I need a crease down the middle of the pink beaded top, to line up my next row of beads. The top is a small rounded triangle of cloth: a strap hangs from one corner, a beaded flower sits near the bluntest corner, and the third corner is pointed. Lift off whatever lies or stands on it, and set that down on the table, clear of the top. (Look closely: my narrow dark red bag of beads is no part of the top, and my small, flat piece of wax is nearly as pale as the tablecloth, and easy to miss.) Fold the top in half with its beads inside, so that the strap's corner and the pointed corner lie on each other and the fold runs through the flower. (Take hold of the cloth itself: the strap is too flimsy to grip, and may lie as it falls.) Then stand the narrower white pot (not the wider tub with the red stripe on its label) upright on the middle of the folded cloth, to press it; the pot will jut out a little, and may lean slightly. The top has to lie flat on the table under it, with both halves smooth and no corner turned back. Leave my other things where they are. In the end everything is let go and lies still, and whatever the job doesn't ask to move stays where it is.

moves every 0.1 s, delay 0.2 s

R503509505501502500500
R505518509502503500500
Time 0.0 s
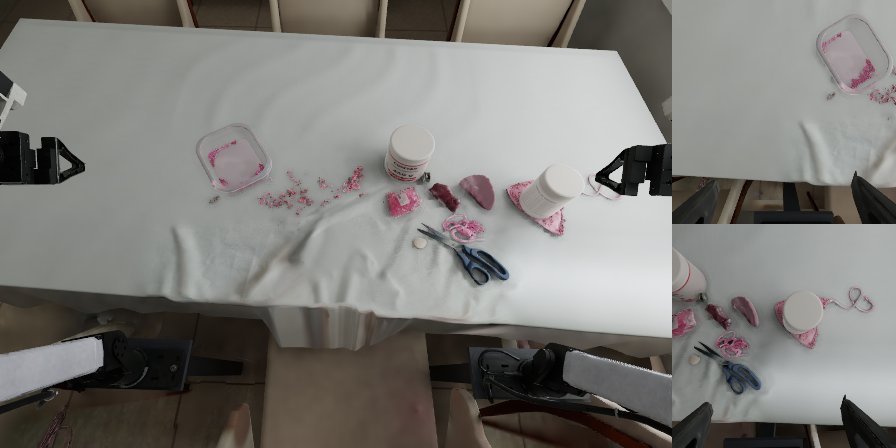C565 R613603323501588548600501496092 L391605327503588548600498499092

R507529512503505500500
R508531512504507499500
R508525509504507499500
R509526509504507499500
R510528511505507499500
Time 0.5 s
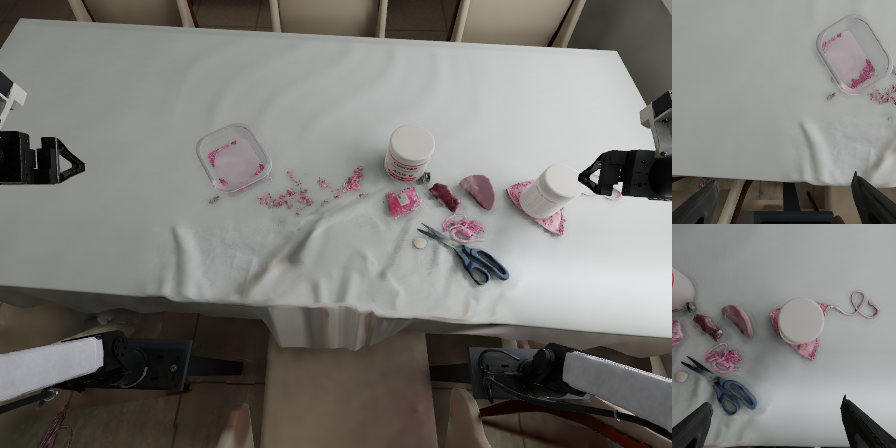C565 R615616329503586551600501492092 L391605327503588548600498499092

R509527510504507499500
R509529510503508499500
R510527511504508499500
R510527509503508500500
R507519506502506500500
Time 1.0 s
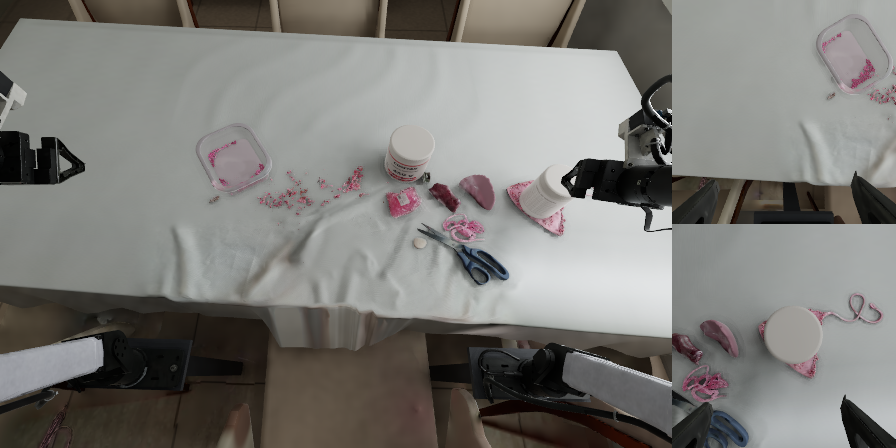C565 R619628336509582556599500484092 L391605327503588548600498499092

R506517506501505500500
R506516506501505500500
R506516505500504500500
R505514504500504500500
R504511504501503500500
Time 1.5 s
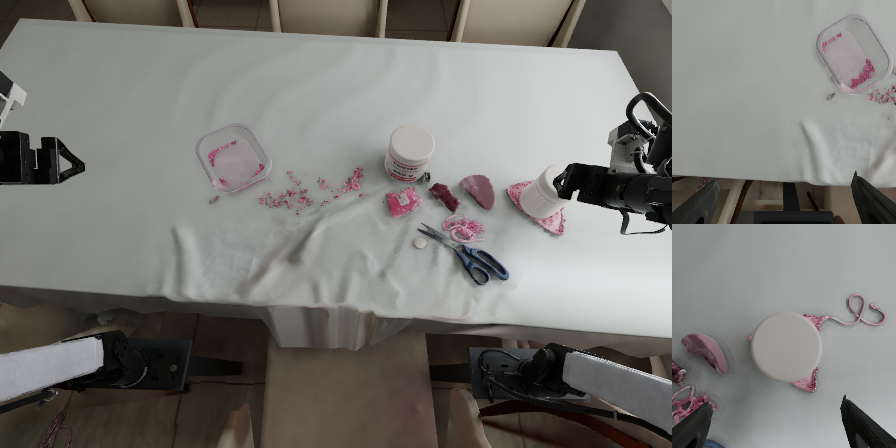C565 R621636339512581558598501479092 L391605327503588548600498499092

R504510503500503500500
R504510503
R504510504500503500500
R504509503501503500500
R503507501
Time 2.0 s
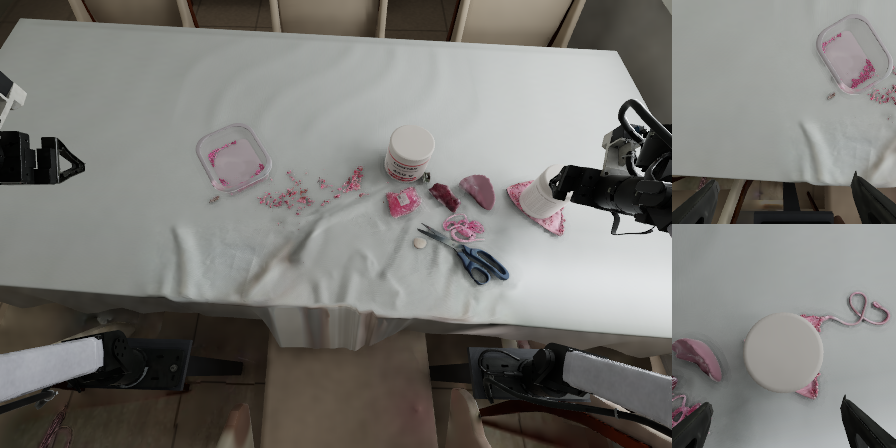C565 R622639341513580559597501477092 L391605327503588548600498499092

R503504500
R502502501
R502501501
R502501501
R502501501
R501501501
hold
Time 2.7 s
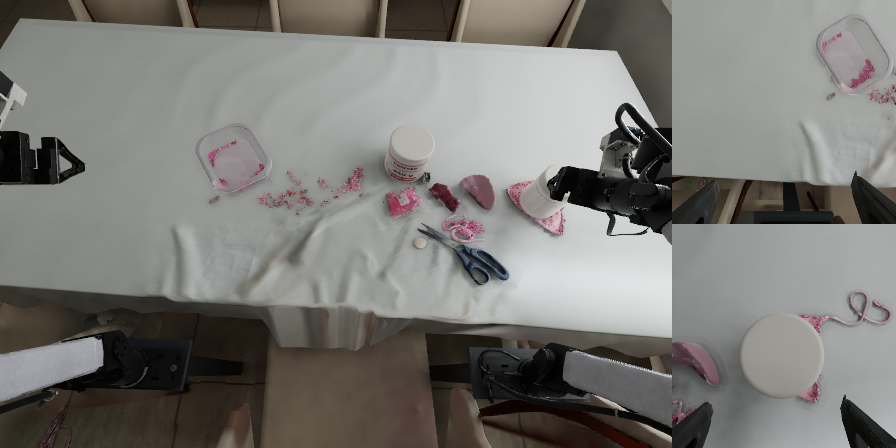C565 R622641341514580559597501476092 L391605327503588548600498499092

hold
hold
hold
R500511498
R501522496
R502527502
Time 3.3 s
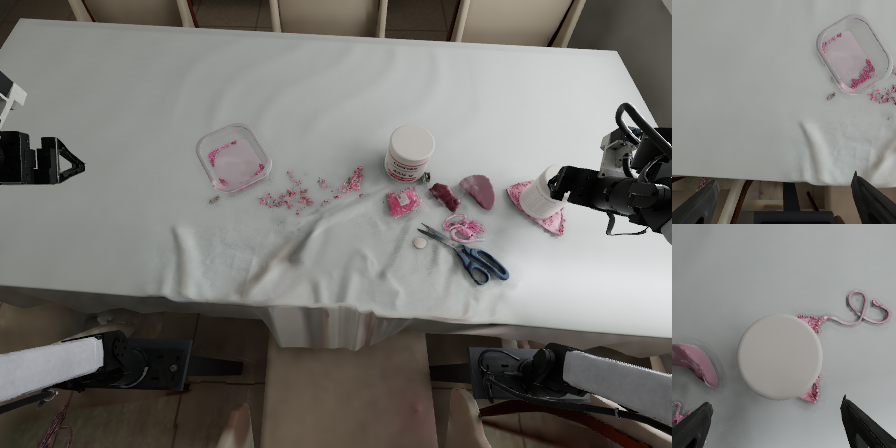C565 R623641342515579559597501475092 L391605327503588548600498499092

R503525510
R503515509
R503512509
R504508512
R505508515
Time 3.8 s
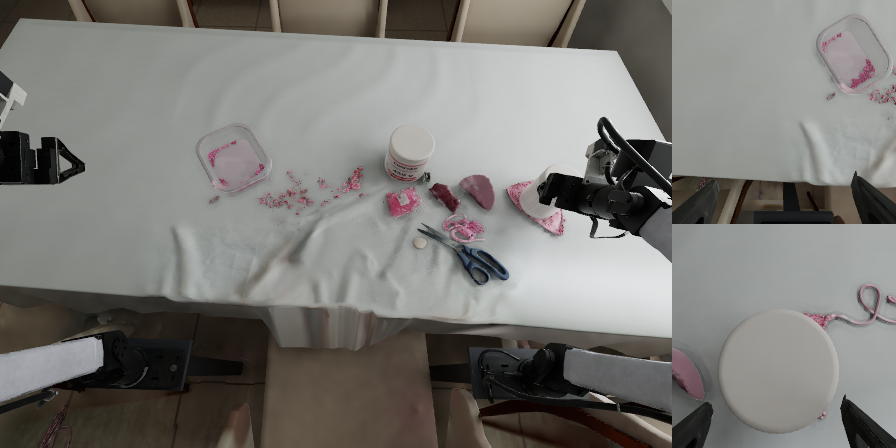C565 R623650344514580559597501475092 L391605327503588548600498499092

R504502512
R504497513
R504493514503499499500
R505493515503499499500
R505491516503499499500
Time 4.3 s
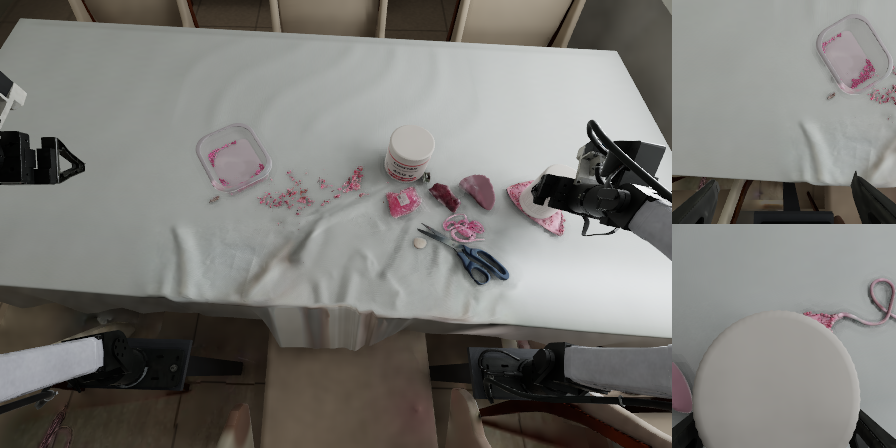C565 R624657347514582556597501475092 L391605327503588548600498499092

R505490517504499498500
R505491517504500498500
R504490514504500499500
R504489512503499499500
R503487511503499499500
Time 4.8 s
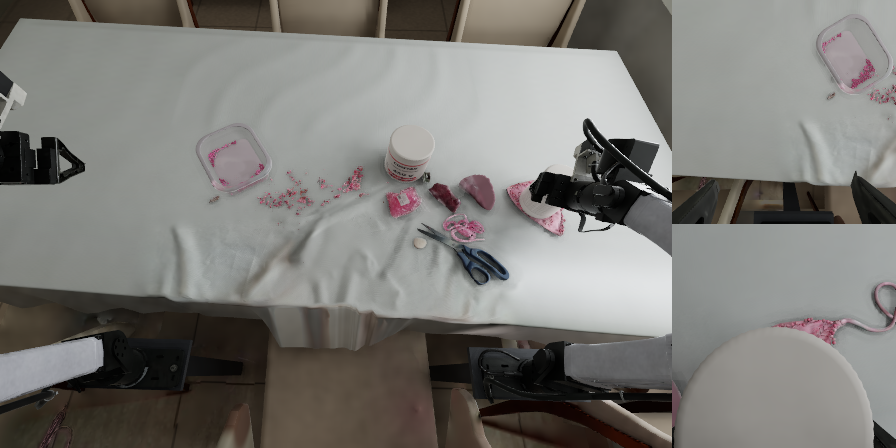C565 R625659350514582556597501475092 L391605327503588548600498499092

R503486510504499499480
R502487509503499499480
R502488508503499499487
R502488508503499499487
R502490506503499499487
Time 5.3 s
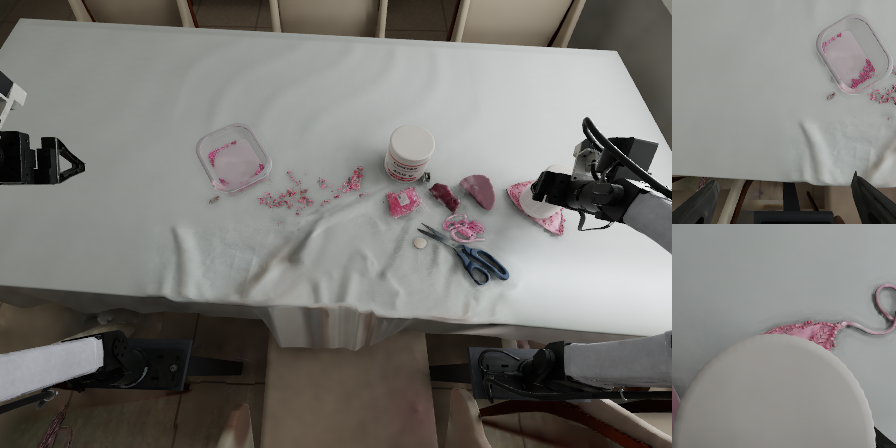C565 R625658351514581556597501475086 L391605327503588548600498499092

R501493504
R501496502
R501497501
R501498501
R501498500
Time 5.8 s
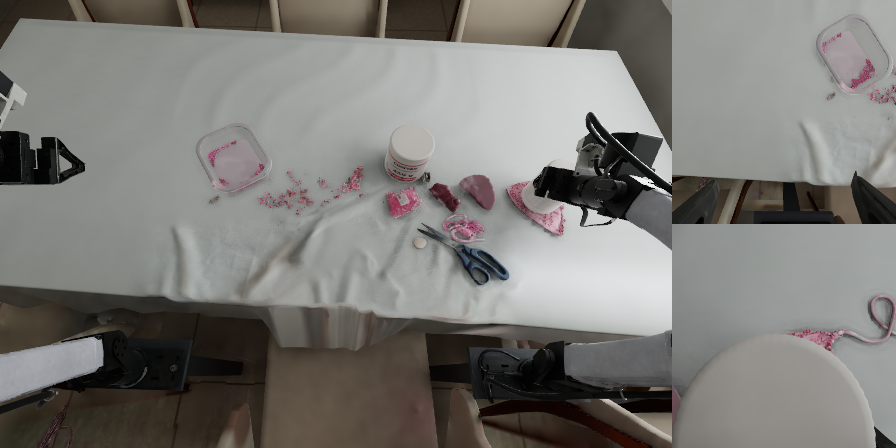C565 R626656352515580558597500475086 L391605327503588548600498499092

R500498500
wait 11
R501487501
R503476502
R515475512501502500490
R527480521502504500490
R532492523500505500490
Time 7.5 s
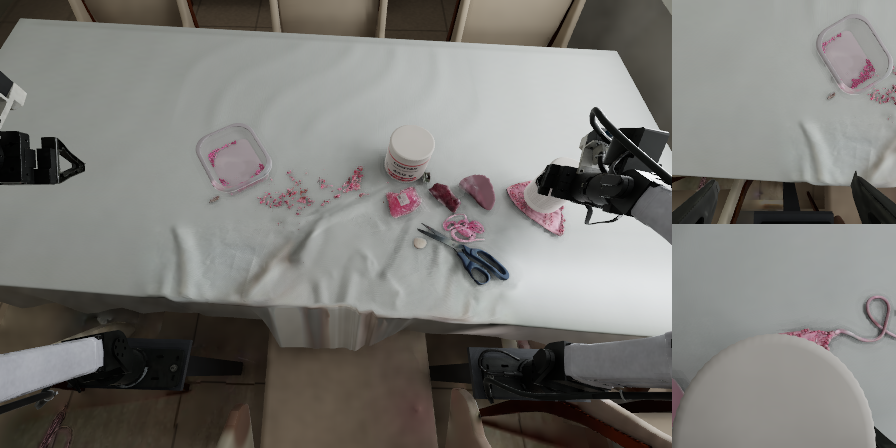C565 R627651353515580558597500474086 L391605327503588548600498499092

R532509522496504501490
R531518521495504502490
R533516523496504502490
R534514524496504502490
R534513525497503502490
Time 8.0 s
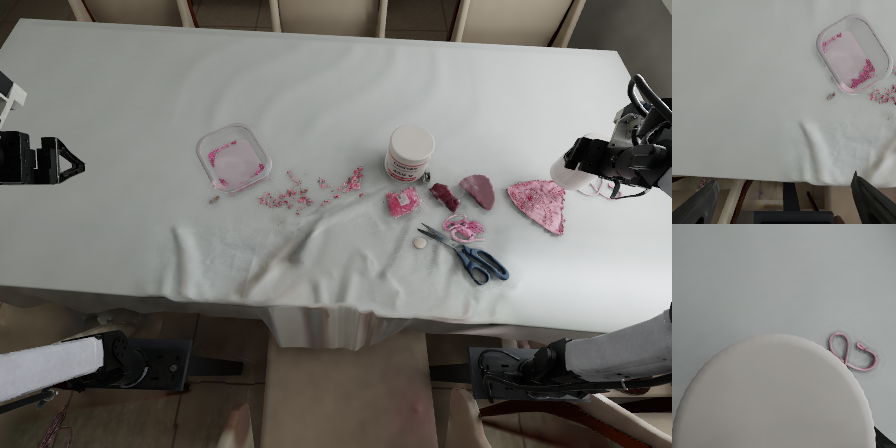C565 R642646364522578559594500466086 L391605327503588548600498499092

R533514525497503502490
R533515524496504502490
R533516525496504503490
R534516525497504502490
R535517524497505502490
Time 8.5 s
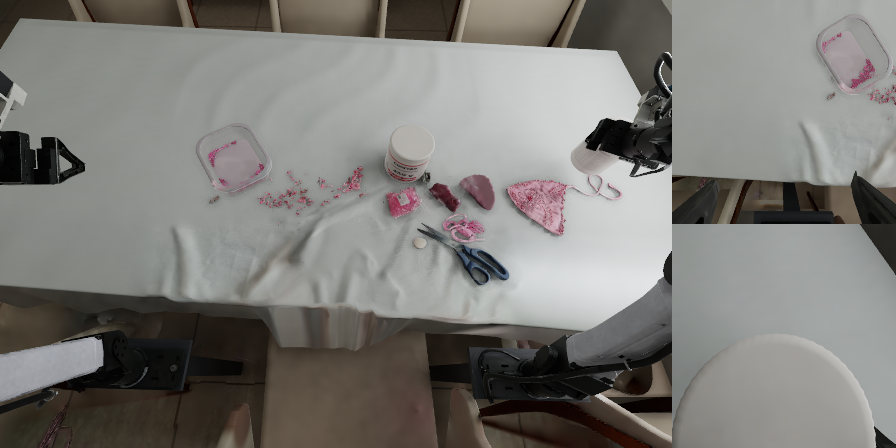C565 R656645374525578557592500460086 L391605327503588548600498499092

R534517523497505502490
R535518524497505502490
R523519515497504502490
R521523513497504502490
R519525512496504503490
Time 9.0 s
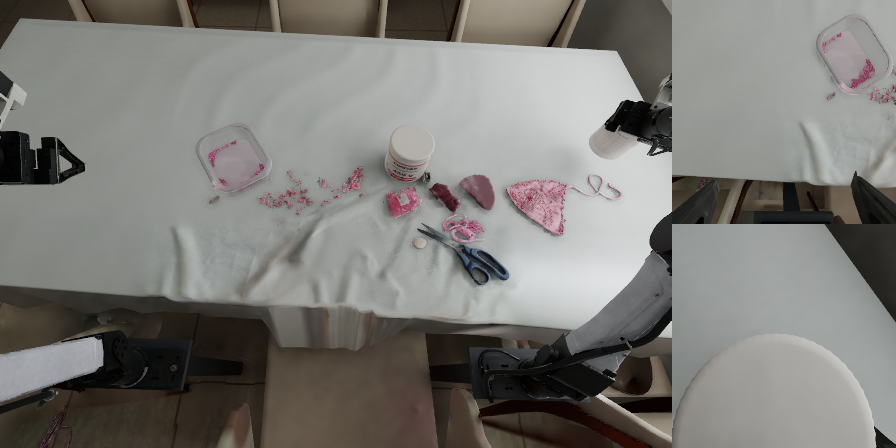C565 R671644385529577556589500455086 L391605327503588548600498499092

R521526514497504503490
R519528509496504503490
R513531504496504503490
R507531502497503502490
R503531500497502502490
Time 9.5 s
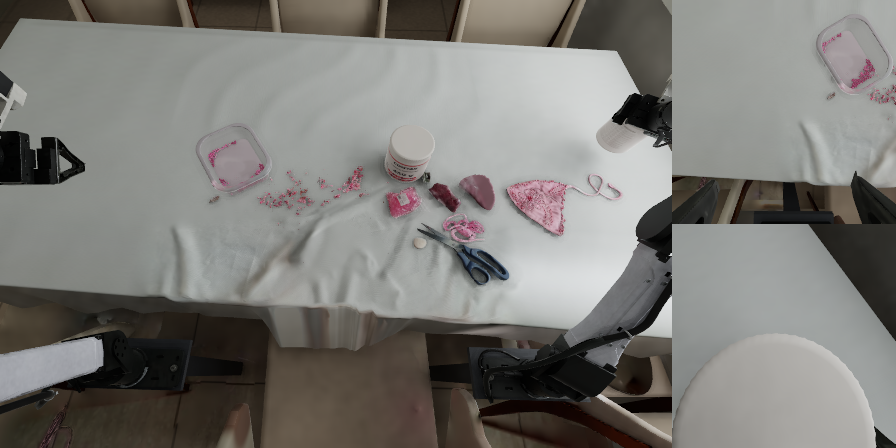C565 R678647390530578555588500452086 L391605327503588548600498499092

R502534498496502503490
R499540494493502504490
R500540494494502504490
R500541495494502504490
R499540493493502504490
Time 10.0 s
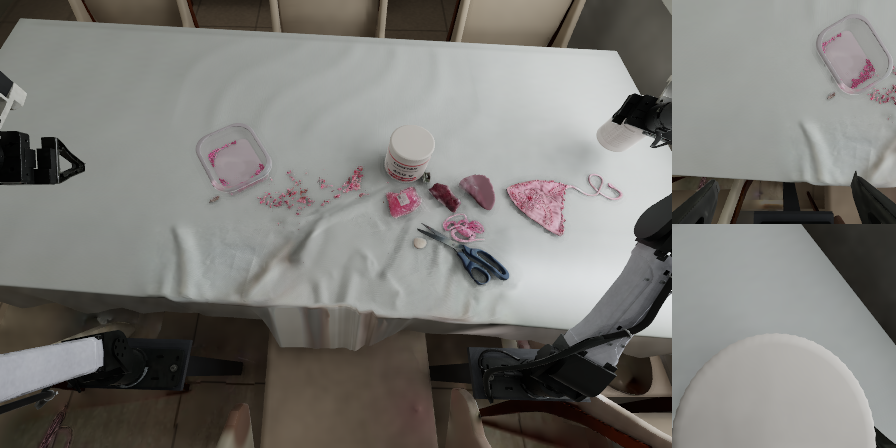C565 R679648392531576557588501452086 L391605327503588548600498499092

R500536494494502504490
R500534494494502503490
R499533494494502503490
R499533493493502504490
R499532493494502504490
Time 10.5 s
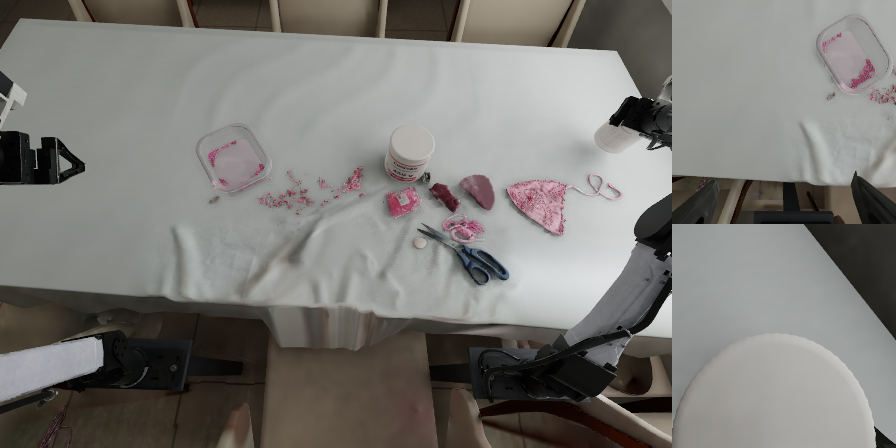C565 R679650392531576557588501452086 L391605327503588548600498499092

R499528494494501503490
R500521495496501502490
R501510498
R501502499
R501498500
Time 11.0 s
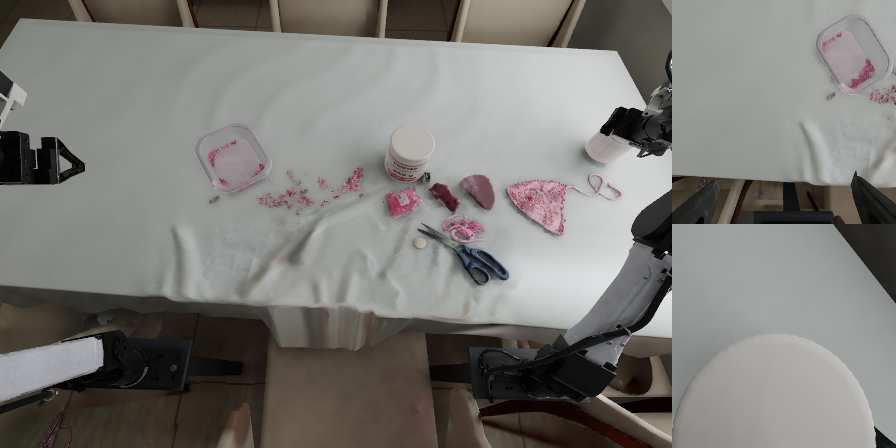C565 R678658390529580552587501451086 L391605327503588548600498499092

R501498500
R501498500
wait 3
R499498501
R499498501
R499498501
R499498501
R499498501
R499498501
R499498501
R499498501
R499498501
R499498501
R500501500
R500505500
R499506499
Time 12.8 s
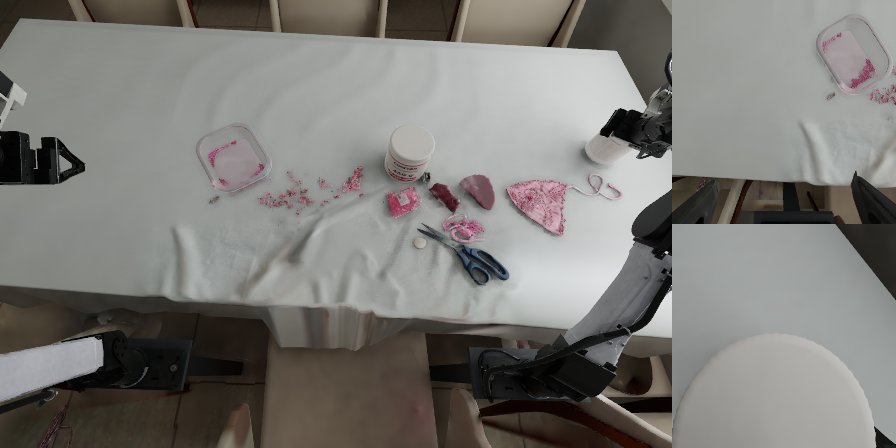C565 R679658390530580552587501450086 L391605327503588548600498499092

R499504498
R499500499500500500514
R499498500500500500507
R500498499500500500505
R499499498
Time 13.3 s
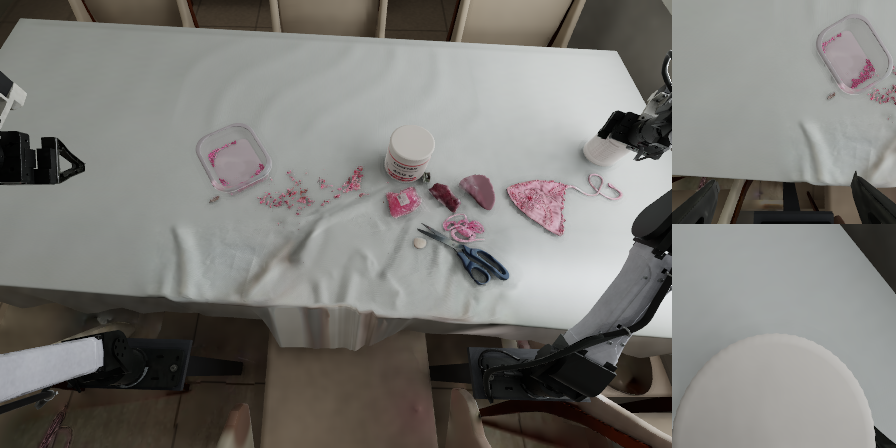C565 R679660390530580552587501450089 L391605327503588548600498499092

R499499499
R499499498
R494493490
R489487482
R486476477
R486464476503500498500
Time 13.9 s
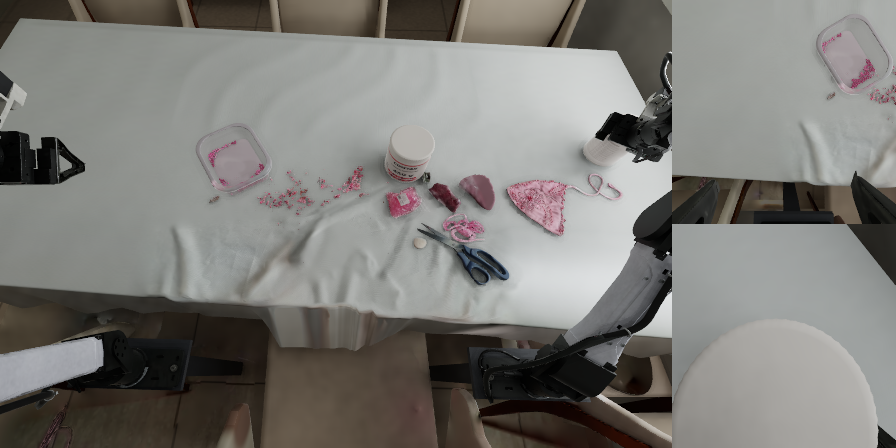C565 R678662388529581551587501450091 L391605327503588548600498499092

R485455474503500498500
R483453472
R480462470501503500460
R477471470501507501460
R484485479500507501460
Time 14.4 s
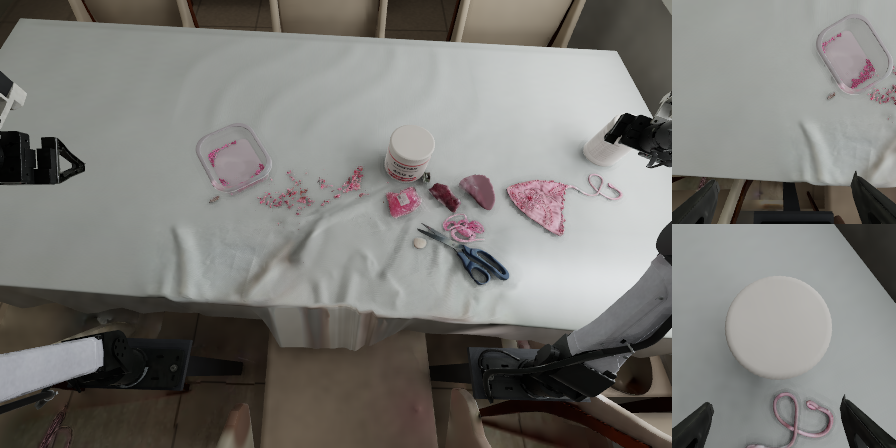C565 R671648377529581552587501450080 L391605327503588548600498499092

R484495484499513503472
R482503486498518504484
R478506484498523505500
R479504483500526504500
R480502481501528504500
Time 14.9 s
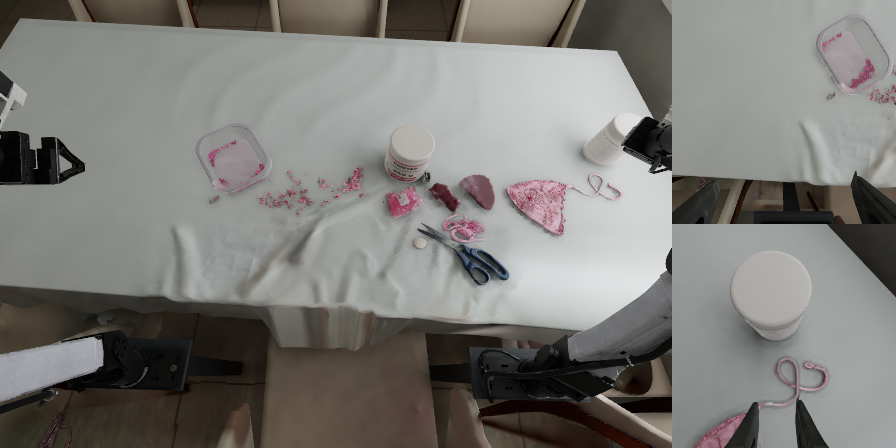C565 R663644367534583544577502437024 L391605327503588548600498499092

R480503480500529504500
R480504481500530504500
R481505481501530503500
R481505481501530503500
R481504480501530503500
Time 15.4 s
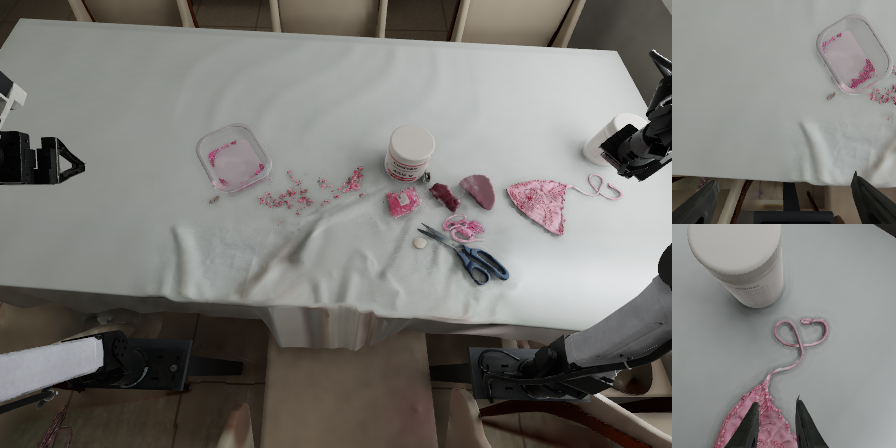C565 R654648360540587529553504415024 L391605327503588548600498499092

R481503482502530502500
R481504483502530502500
R480504483502530502500
R480505484502530502500
R480506485502529502500
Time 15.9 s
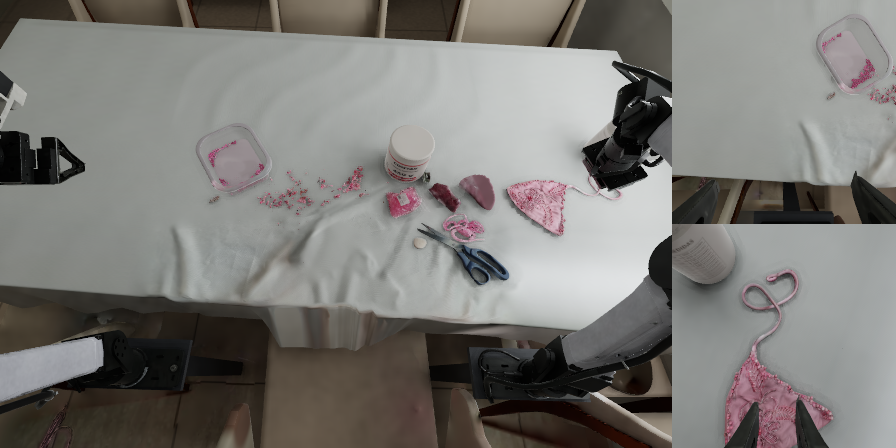C565 R645651352541591511521502402024 L391605327503588548600498499092

R481507487502529501500
R481509488502529501500
R481510489502529501500
R487510494501521501500
R487511496501519501500
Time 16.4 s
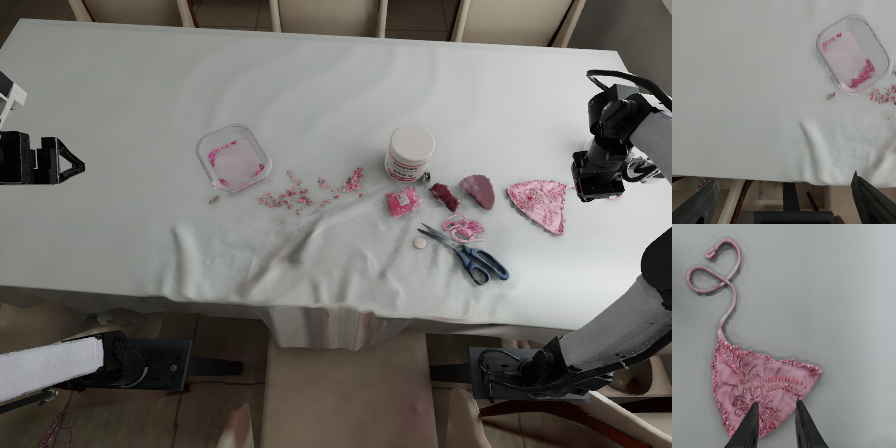C565 R637652344538592497486503401024 L391605327503588548600498499092

R487513495499517502500
R485513495499516503500
R486513497499513503500
R488512498499511503500
R488512498498509502500
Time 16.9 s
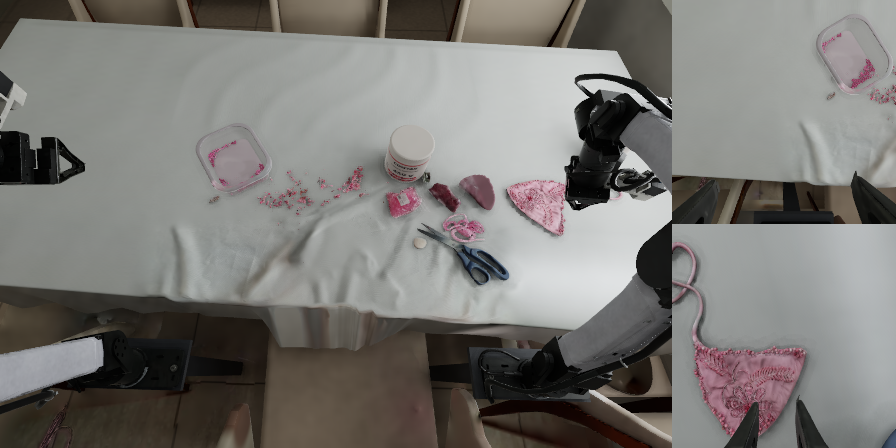C565 R634653340535593491465504406024 L391605327503588548600498499092

R488512497497508502500
R488512497497508503500
R489513496497508503500
R491512498497506502500
R493511499497503502500
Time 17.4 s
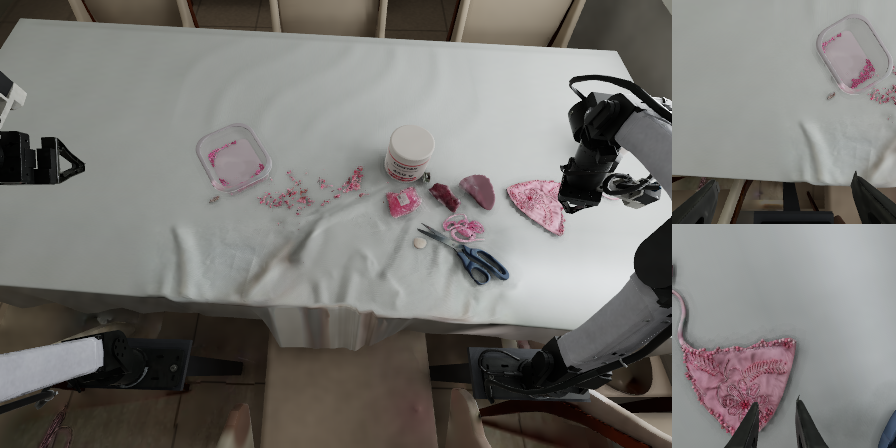C565 R631654338532594488455504411024 L391605327503588548600498499092

R494511499496501501500
R495511499496501501500
R495511499496500501500
R496511499496500501500
R496508500496500501500
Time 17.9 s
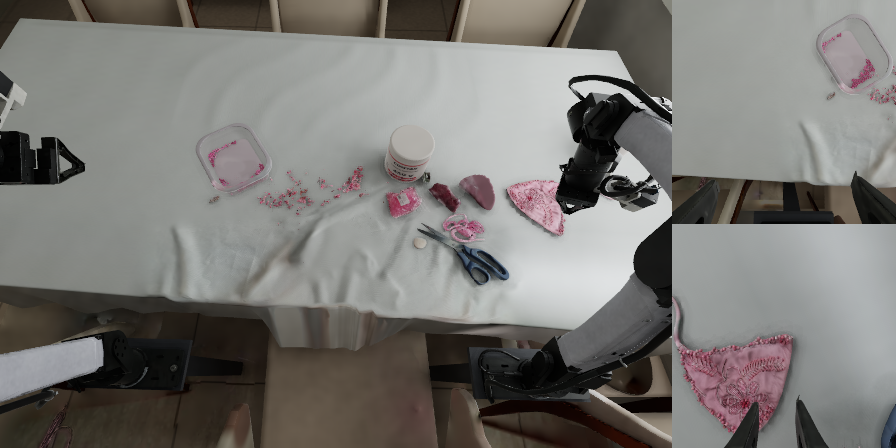C565 R630655338531594487452503412024 L391605327503588548600498499092

R498505500
R499501502
R500498503
R501497503
R501497503
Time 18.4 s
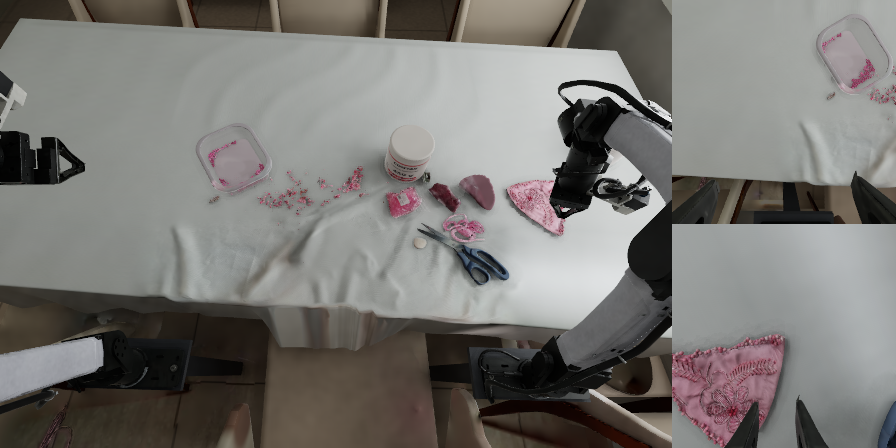C565 R629658337530594482452499412024 L391605327503588548600498499092

R501498503
R500499501
R500499500
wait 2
R503511497
R506522495
R506522491
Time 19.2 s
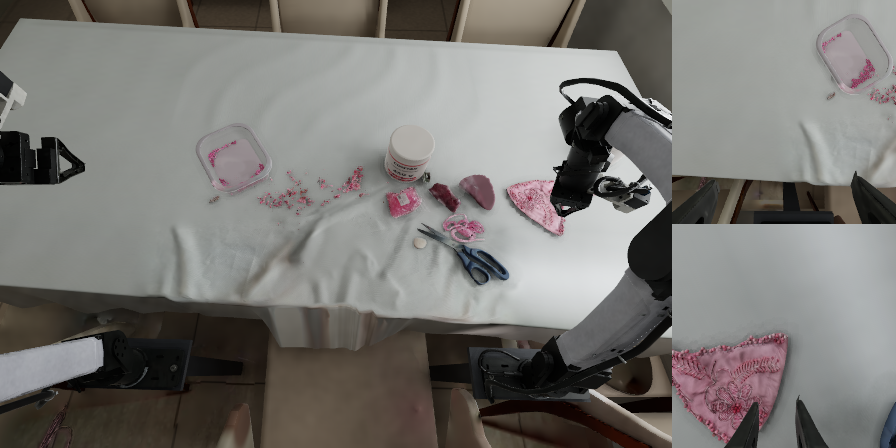C565 R629657338530594484452500412024 L391605327503588548600498499092

R506523486497499500500
R508523488
R509522485497499500500
R510518486497500500500
R509512488497500500500
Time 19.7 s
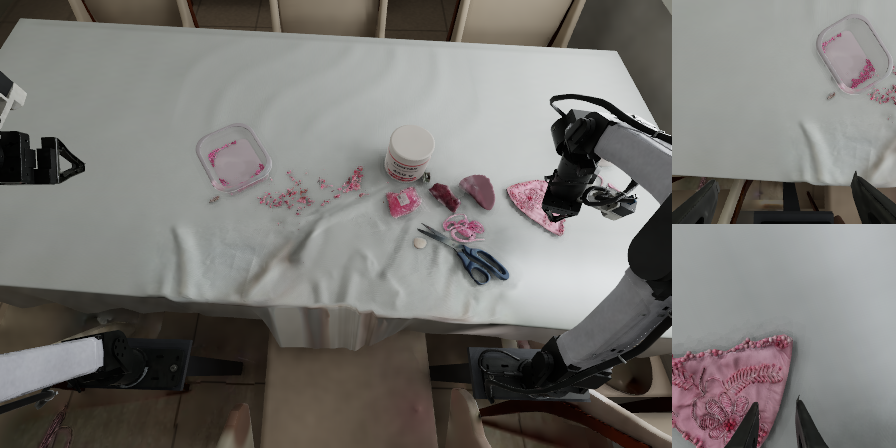C565 R630666338530594486452502412024 L391605327503588548600498499092

R508511489497499500500
R508512489497499500500
R508514488497500500500
R508514488497500500500
R508514488496500500500
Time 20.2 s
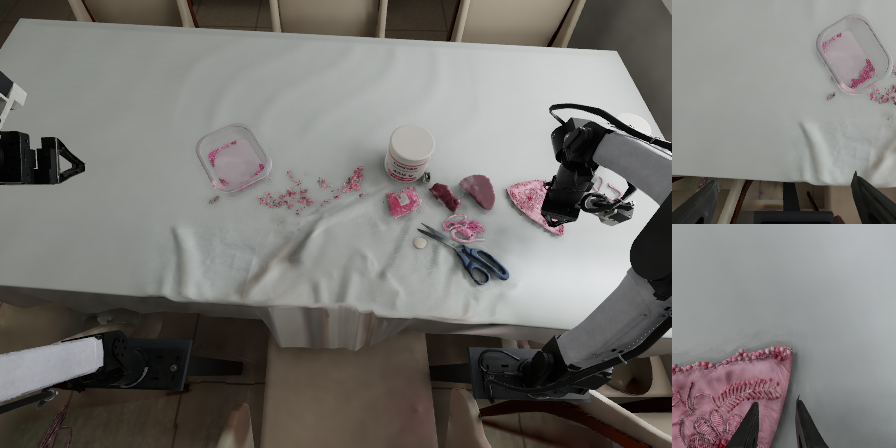C565 R631670337530594486453502412024 L391605327503588548600498499092

R507514488496500500500
R507512489496500500500
R506510488496500500500
R506509489496500500500
R505508490496500500500
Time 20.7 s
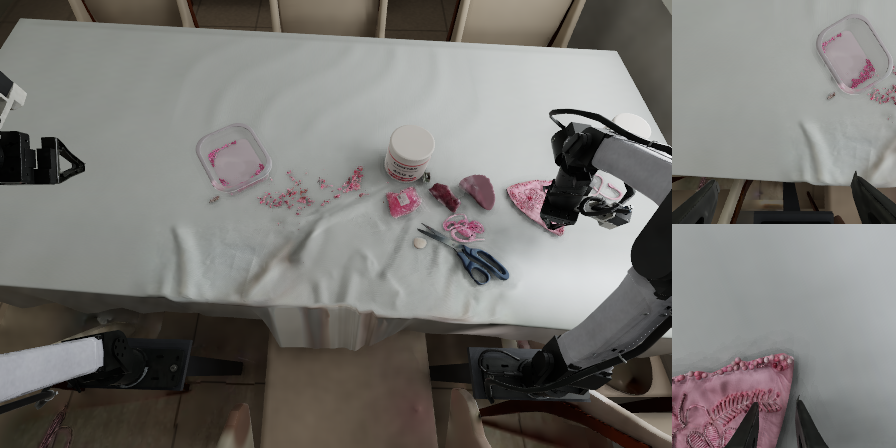C565 R632672337530594486452502412024 L391605327503588548600498499092

R505508490496500500500
R505507490496500500500
R504506492
R503503495
R502502497
R502500499
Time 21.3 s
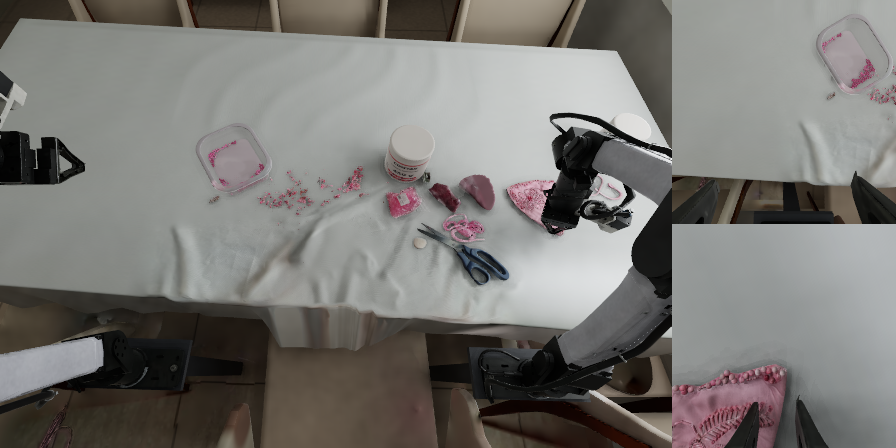C565 R633673335529594484452500412024 L391605327503588548600498499092

hold
hold
hold
hold
hold
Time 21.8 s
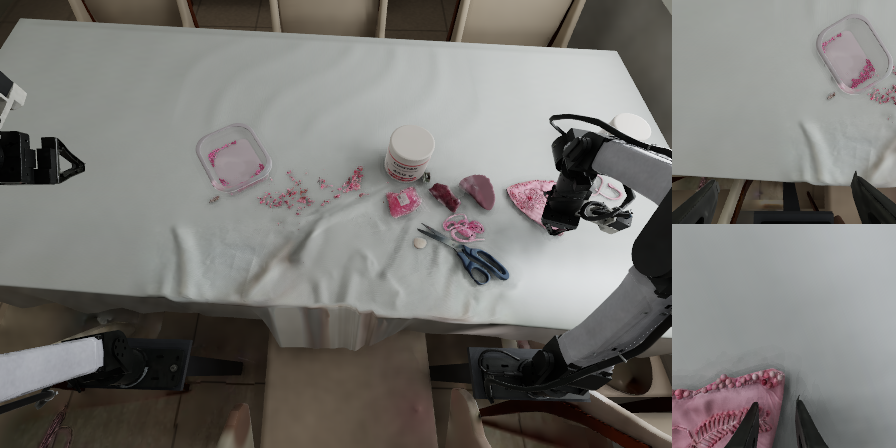C565 R634674334530594483453499412024 L391605327503588548600498499092

R500500501501500500483
R500500501501500500483
R500500500500500500493
hold
hold
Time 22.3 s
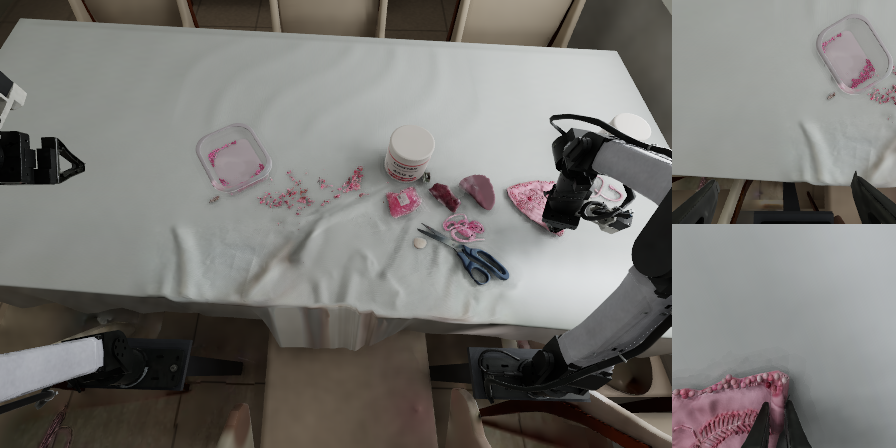C565 R634674334530594483453499412010 L391605327503588548600498499092

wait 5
R503498498500496500500
R508495496500492500500
R515491492500485500500
R521485491501479500500
R525484490501475500500
R526485492501472499500
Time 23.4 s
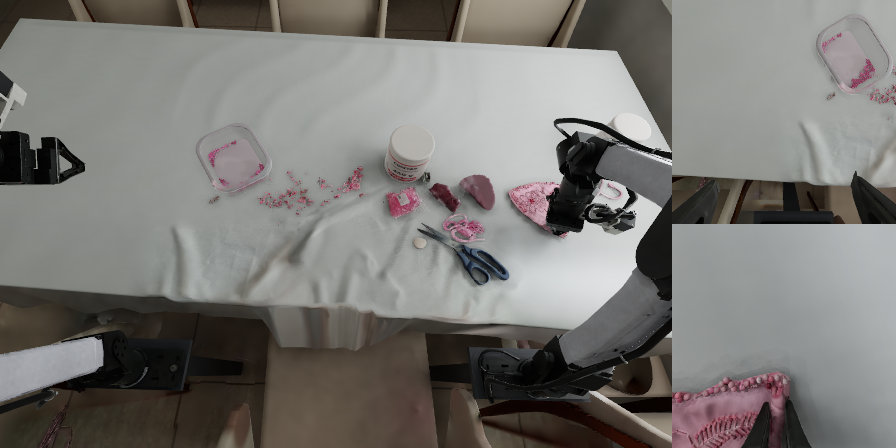C565 R637674332531594486462498408009 L391605327503588548600498499092

R526488495501470499500
R525489495500469499500
R525489497499469500500
R524489500499468500500
R523490504500468501500
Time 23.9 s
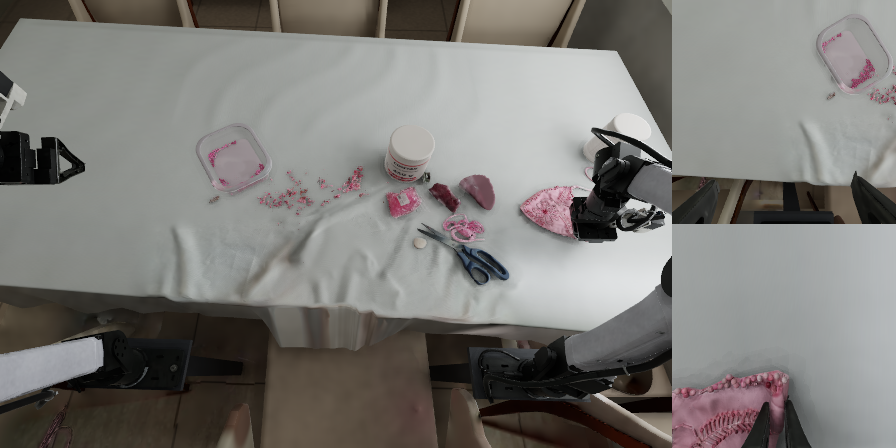C565 R649673329534594496492499400009 L391605327503588548600498499092

R521491506501467502500
R520490509501467502500
R519490512502467502500
R519490516502467502500
R520490520503467502500
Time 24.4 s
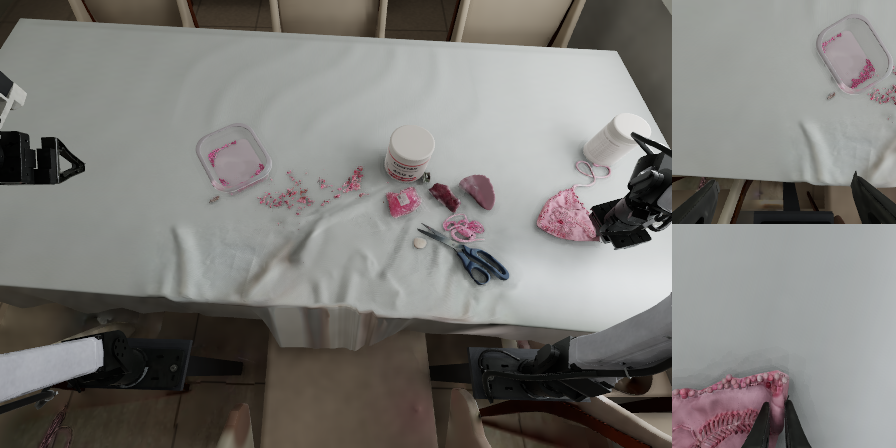C565 R660674329533594506527497404009 L391605327503588548600498499092

R521490526504467501500
R519493527504469501500
R512493524503475501500
R509493523504479501500
R508491523504481501500
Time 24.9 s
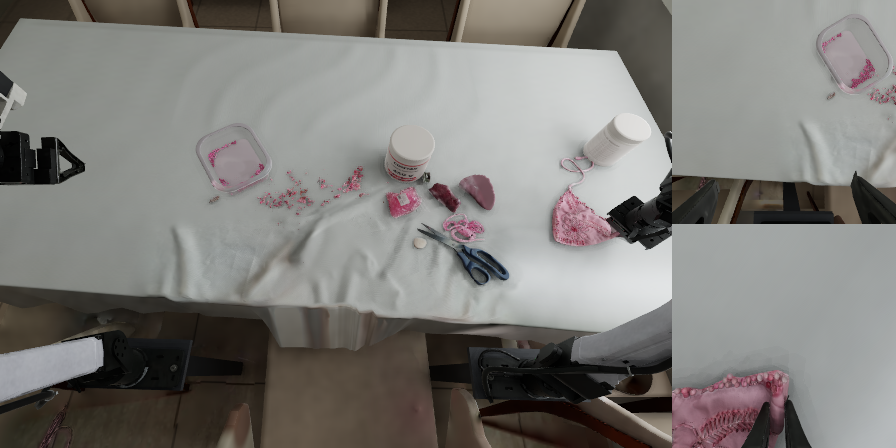C565 R668673332528595515557497418009 L391605327503588548600498499092

R508492521504484502500
R507492519504486502500
R505492517505488502500
R505492517505489501500
R505492517505489501500
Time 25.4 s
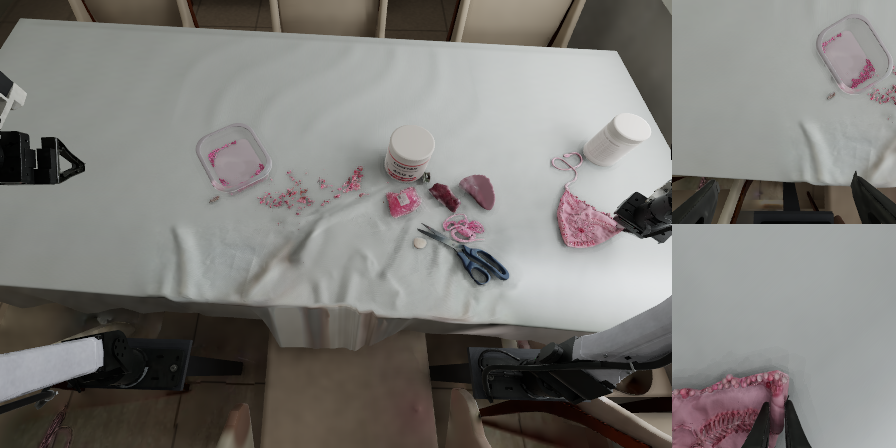C565 R671673336524595519571497429009 L391605327503588548600498499092

R505492518504489502500
R503492516504491502500
R501492514505494501500
R500492512505496501500
R500492511505497501500
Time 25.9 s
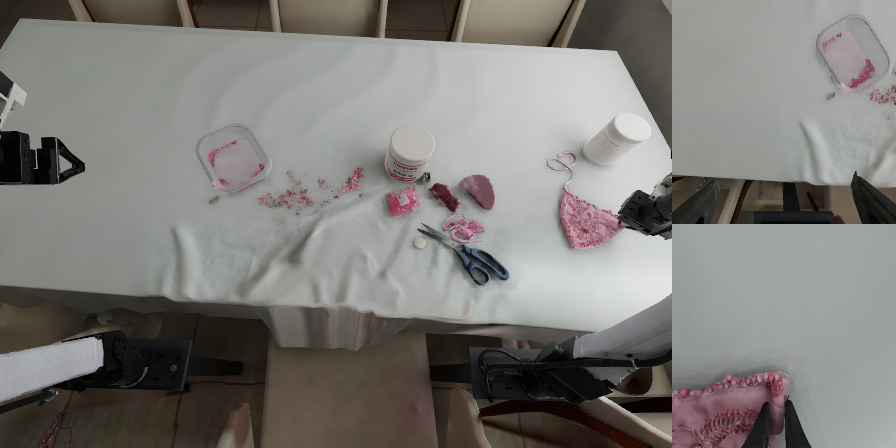C565 R673673337522595521577497436009 L391605327503588548600498499092

R500492511505498502500
R500492511505498502500
R500493510504499501500
R499496506
R499498503
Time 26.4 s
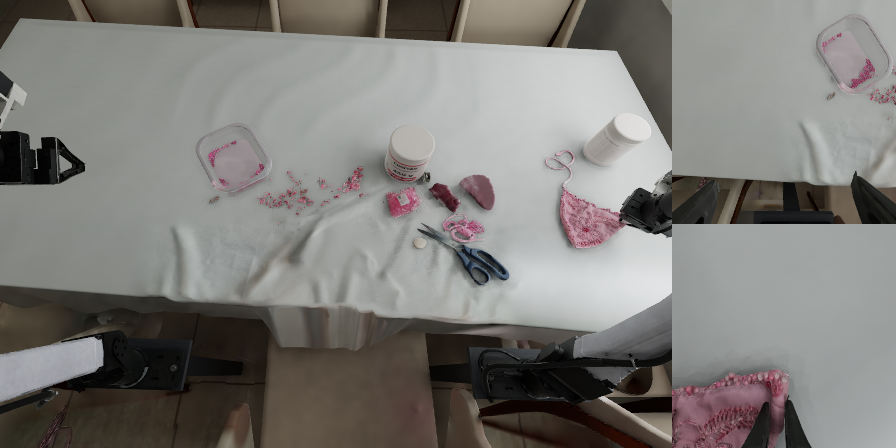C565 R673672339521595525578499438009 L391605327503588548600498499092

R499499502
hold
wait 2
R501496499497500496500
R504491497495500492500
R507480496492499487500
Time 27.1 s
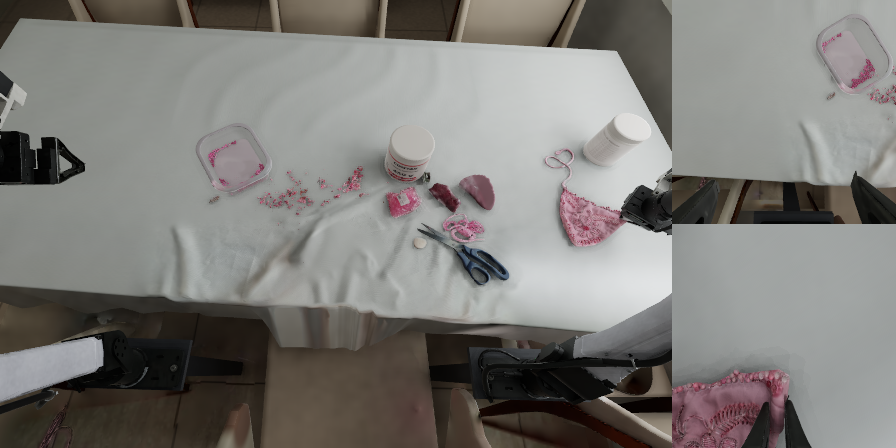C565 R673671340520595526578500438009 L391605327503588548600498499092

R507469496490499483500
R504461500489497479500
R503455502489496476500
R497454506489495475500
R492455509489495474500
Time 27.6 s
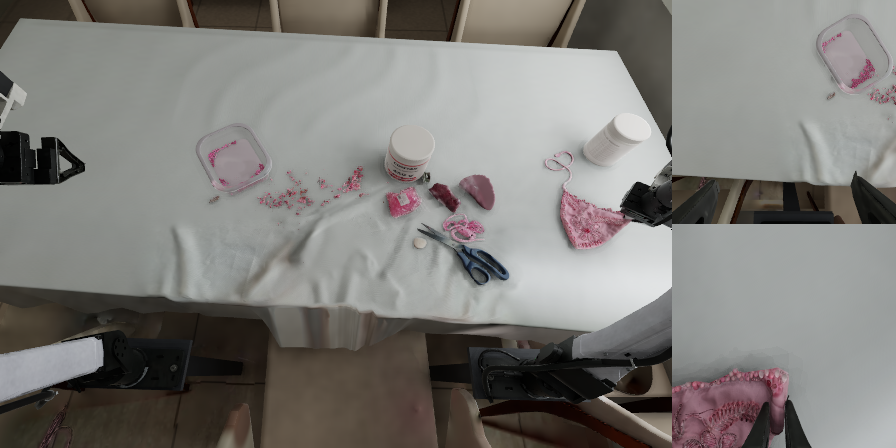C565 R672667339532594513579482442009 L391605327503588548600498499092

R487462511488495474500
R484468511487495475500
R484474511487496475500
R484481512487497475500
R485494511486499476500
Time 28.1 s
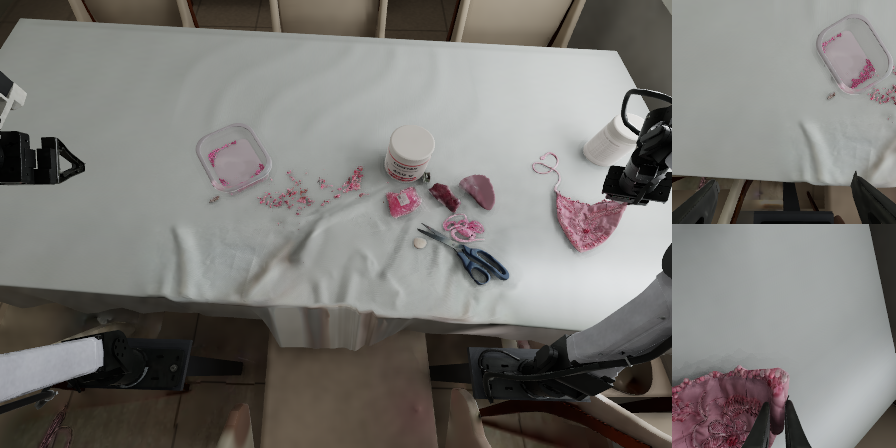C565 R663658346553585504578453458009 L391605327503588548600498499092

R485503510486499478500
R487507509488500479500
R488507509490500480500
R490508509492500483500
R490509509495500486500
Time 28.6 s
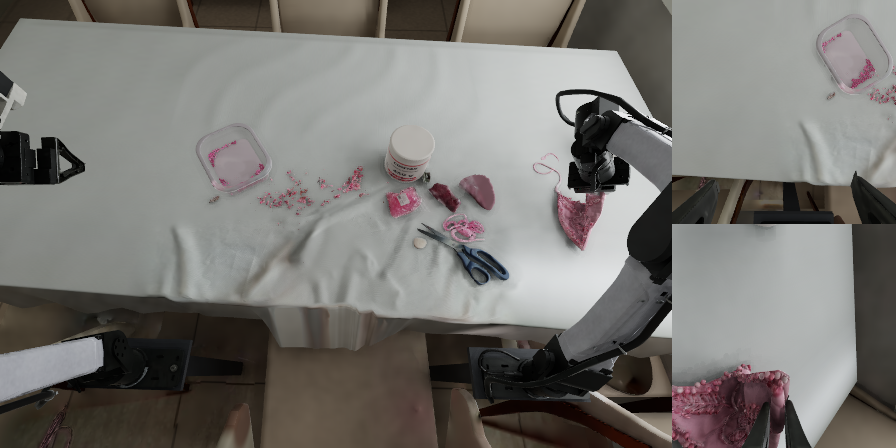C565 R655662351568573494569433473009 L391605327503588548600498499092

R491508509498500489500
R491507508500501491500
R490504509501501493500
R488502509501501494500
R487501509501501495500
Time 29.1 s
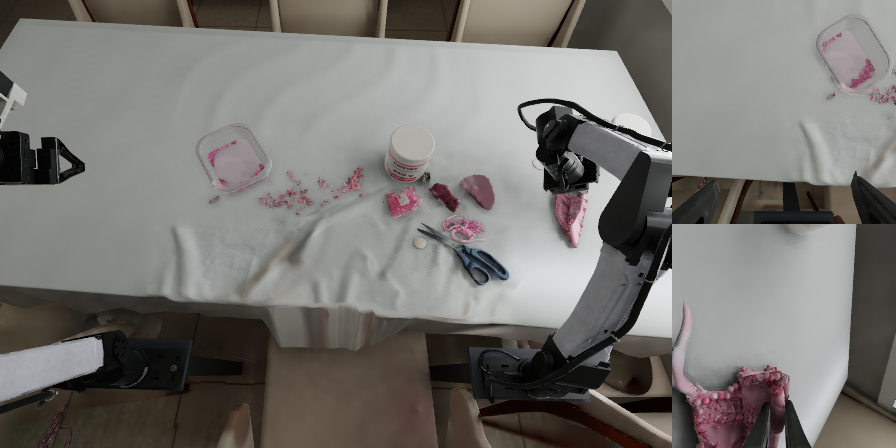C565 R649669355575565490562424479009 L391605327503588548600498499092

R486501509502500496500
R485499509502500497517
R485497509501500497517
R484489510503501500510
R483482512505501502500
